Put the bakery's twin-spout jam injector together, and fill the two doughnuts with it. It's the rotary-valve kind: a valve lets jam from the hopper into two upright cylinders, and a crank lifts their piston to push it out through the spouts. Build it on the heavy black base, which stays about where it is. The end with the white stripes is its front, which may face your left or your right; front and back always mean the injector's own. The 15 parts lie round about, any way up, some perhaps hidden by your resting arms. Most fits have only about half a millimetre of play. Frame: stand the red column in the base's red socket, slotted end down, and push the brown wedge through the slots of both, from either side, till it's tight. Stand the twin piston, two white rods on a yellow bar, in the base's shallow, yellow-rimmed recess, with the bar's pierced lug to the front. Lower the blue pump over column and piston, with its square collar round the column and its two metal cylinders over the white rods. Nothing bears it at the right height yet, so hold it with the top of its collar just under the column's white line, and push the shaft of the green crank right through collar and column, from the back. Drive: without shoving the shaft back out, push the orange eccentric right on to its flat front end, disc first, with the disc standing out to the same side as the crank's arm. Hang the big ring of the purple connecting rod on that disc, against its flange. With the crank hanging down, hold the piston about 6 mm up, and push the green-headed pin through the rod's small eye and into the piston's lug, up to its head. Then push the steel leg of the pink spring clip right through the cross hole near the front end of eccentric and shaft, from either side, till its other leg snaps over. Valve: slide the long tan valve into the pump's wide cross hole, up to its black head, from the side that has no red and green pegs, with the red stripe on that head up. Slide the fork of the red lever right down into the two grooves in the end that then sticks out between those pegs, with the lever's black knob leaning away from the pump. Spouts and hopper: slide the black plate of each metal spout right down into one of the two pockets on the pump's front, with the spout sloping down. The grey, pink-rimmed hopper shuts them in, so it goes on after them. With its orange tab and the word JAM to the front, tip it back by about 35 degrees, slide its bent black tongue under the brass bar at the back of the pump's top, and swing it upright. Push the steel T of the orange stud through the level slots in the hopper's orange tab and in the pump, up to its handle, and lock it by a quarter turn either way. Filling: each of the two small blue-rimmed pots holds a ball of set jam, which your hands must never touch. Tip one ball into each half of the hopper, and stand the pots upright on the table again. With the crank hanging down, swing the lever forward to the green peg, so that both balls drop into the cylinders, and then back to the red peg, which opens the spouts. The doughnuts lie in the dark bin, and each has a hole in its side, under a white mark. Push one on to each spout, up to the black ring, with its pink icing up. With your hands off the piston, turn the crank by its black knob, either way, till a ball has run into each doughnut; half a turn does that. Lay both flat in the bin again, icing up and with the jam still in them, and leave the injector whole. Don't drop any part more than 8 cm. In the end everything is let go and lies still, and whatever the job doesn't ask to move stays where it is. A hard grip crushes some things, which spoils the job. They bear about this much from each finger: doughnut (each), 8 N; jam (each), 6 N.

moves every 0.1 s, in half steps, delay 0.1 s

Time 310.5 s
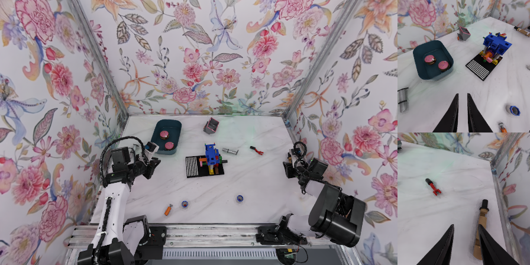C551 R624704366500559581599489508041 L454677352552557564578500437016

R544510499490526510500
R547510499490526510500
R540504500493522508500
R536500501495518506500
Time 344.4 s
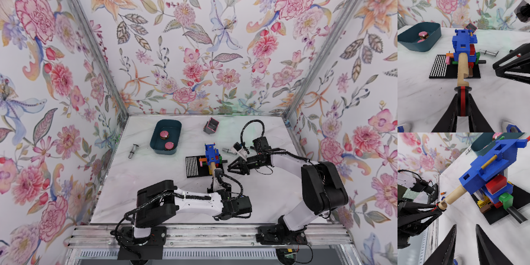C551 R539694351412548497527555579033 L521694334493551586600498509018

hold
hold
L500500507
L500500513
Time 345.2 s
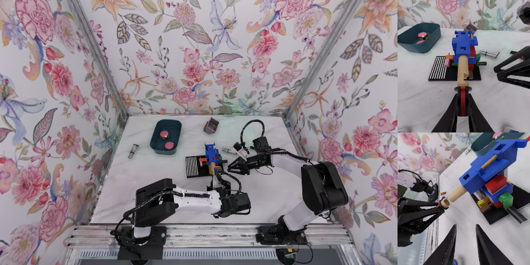C551 R539694351412548497527555579033 L521694337493550586600498509018

L500500513
L500500507
hold
hold
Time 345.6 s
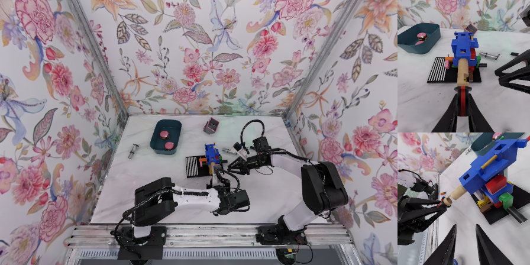C551 R539694351412548497527555579033 L521694339494550586600497509018

hold
L500498507
L500498513
L499498516
L499498518
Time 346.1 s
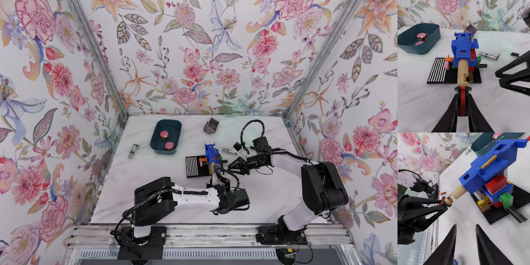C551 R539694351412548497527555579033 L521694340494551586600497509018

L499500518
L499500518
L500500513
L500500507
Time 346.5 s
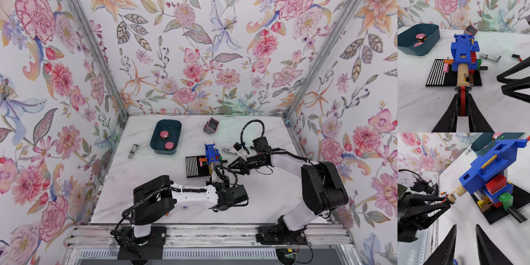C551 R539694351412548497527555579033 L521694343494551586600497509018

hold
hold
hold
hold
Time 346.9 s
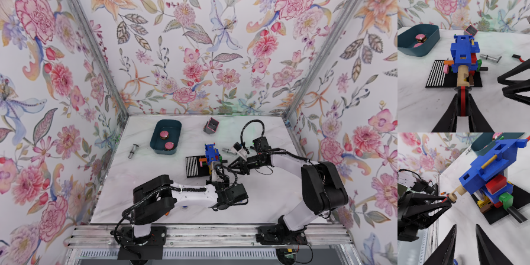C551 R539694351412548497527555579033 L521694343494550586600497509018

L499500506
L500500513
L499500516
L499500518
L499500518
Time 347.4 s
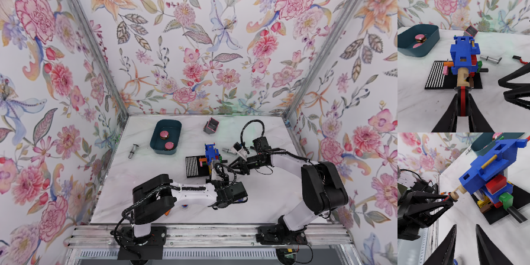C551 R539694351412548497527555579033 L520694345494550586600496509018

L499500518
L500500510
L499500506
hold
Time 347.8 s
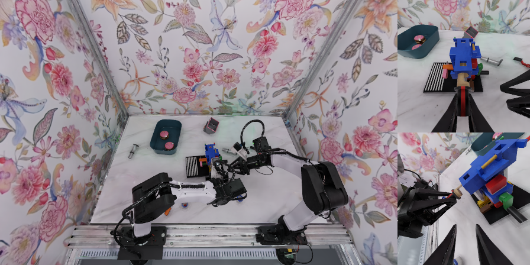C551 R539694351412548497527555579033 L520694347494551586600497509018

hold
L500500507
L500500513500498500500
L501500517
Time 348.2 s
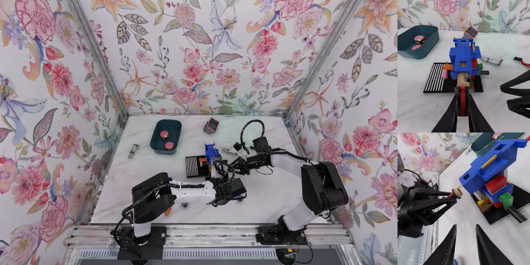C551 R539694351412548497527555579033 L520694348494551586600497509018

L500500513
L500500510
L499500506
L501500504
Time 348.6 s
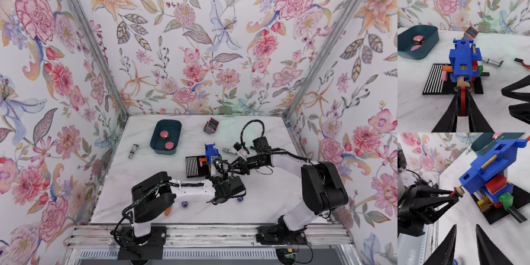C551 R539694351412548497527555579033 L520694349494551586600496509018

L501502504
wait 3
L500500510
L499500516
L499500516
L501500517
L499500518
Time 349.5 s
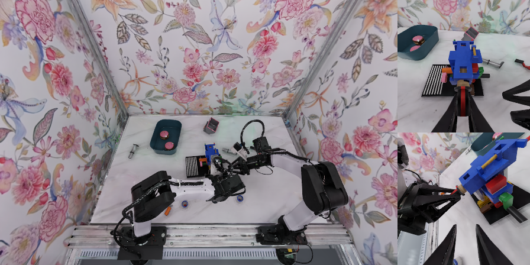C551 R539694351412548497527555579033 L520694351494551586599496509018

L500500520
L499500516
L500500510
L502502506
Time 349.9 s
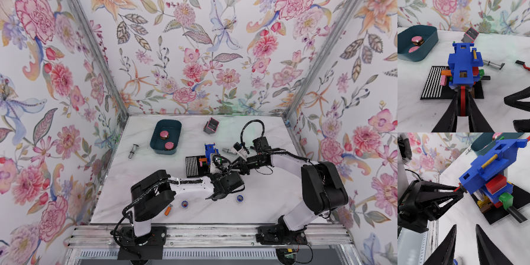C551 R539694351412548497527555579033 L520693353494552586599496509018

L501502504
L501502504
L501502504
L501502504
hold
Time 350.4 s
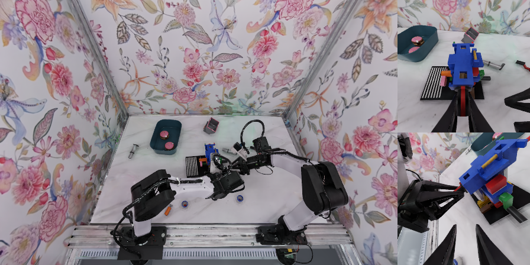C551 R539694351412548497527555579033 L520694353494551586599496509018

hold
hold
L502500499501500502526
L500498497500502500526
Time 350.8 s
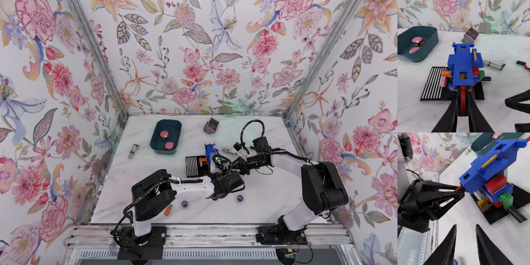C551 R539694351412548497527555579033 L519693354493550586599497510028

L504496489499502498516
L505494481
L508488471496504498500
L506484465495504496500
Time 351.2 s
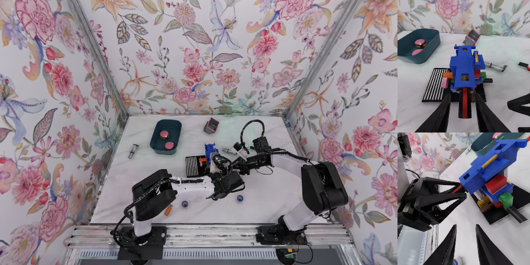C551 R539694351412548497527555579033 L519693354491549587599499511043

L507484467496504495500
L505484466495502494500
L501480469495502494500
L504478469497502492500
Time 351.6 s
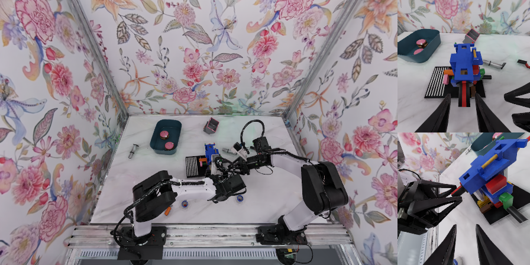C551 R539694351412548497527555579033 L519692350491549586599500510043

L503476468497502492500
L503474468497502492500
L503472470496502491500
L502474473496502491500
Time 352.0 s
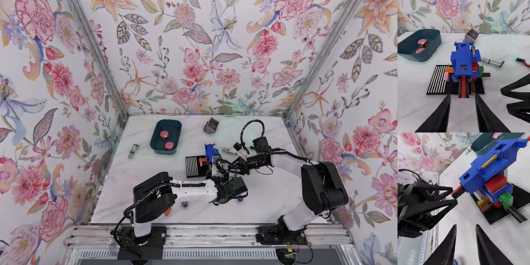C551 R539694351412548497527555579033 L520691348491549586600500510043

L499476478497502492500
L499480483497502492500
L501482484497502492500
L501482484496502491500
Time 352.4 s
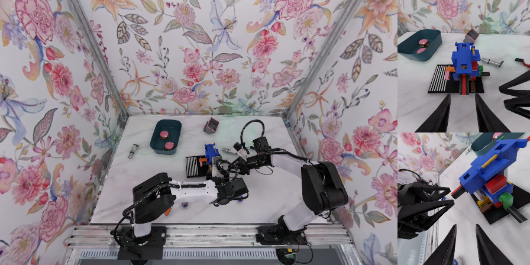C551 R539694351412548497527555579033 L520691347491549586599501510043

L503482485496502491500
L505486486497502492500
L504494489496502495500
L502504493
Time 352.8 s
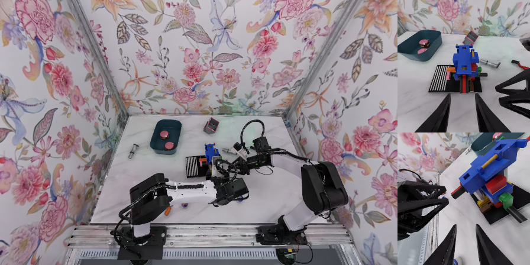C551 R539694351412548497527555579033 L520687345493549587599497510043

L500508497
L502506499
L500504500
hold
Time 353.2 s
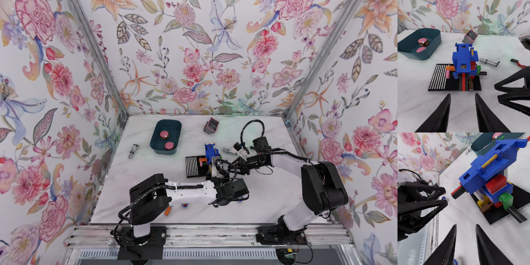C551 R539694351412548497527555579033 L520688345493551586599497510043

hold
hold
R517508525504506489508 L481486492497508502500
R533516550510510480508 L463470481495516506500
R541518564513512475505 L452462476493522508500
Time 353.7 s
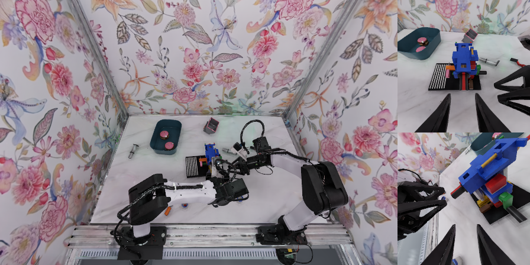C551 R540695352414550498530554579040 L518687344495552585600497507043

R554518577517512469500 L446462476490526510500
R560518575517510467500 L444474480489530516500
R562520571516510465500 L443488481487532520500
R567522567514508462500 L439494489487532520500
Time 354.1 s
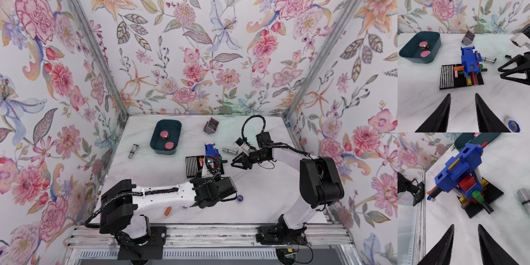C551 R548698364421561508542544579041 L508678340506555583600498495043

R570524562512508460500 L439496496487534520500
R575522561512508460500 L440498498486534521500
R581522557511508459500 L444500505486534518500
R584520554508506458500 L446504511486536518500
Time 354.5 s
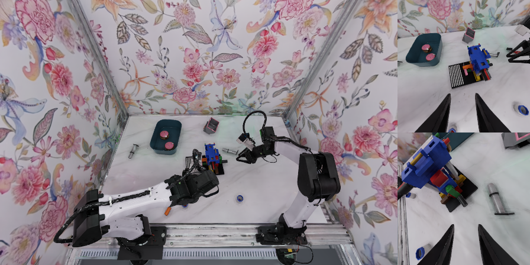C551 R558701373433573515553532579041 L497673340513560579598501483043

R586518553507504457500 L443510514486538518500
R590518549506504458500 L448510517488538517500
R596516543503504458500 L455510520488540514500
R598516539502504456500 L459510522490540513500
